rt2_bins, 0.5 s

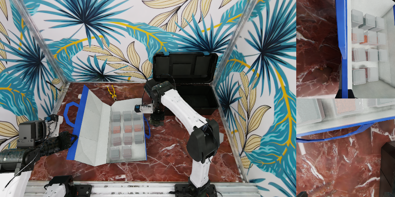R 319 -118 176, 9 4 -100, 99 -10 8, 86. L 176 248 245, 59 -34 -73, 7 -88 47, 5. Camera -111 -66 884, 62 -1 -78, 0 -100 1

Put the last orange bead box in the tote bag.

0 121 82 121 124 132 119 16 128 128 128 128 128 128 255
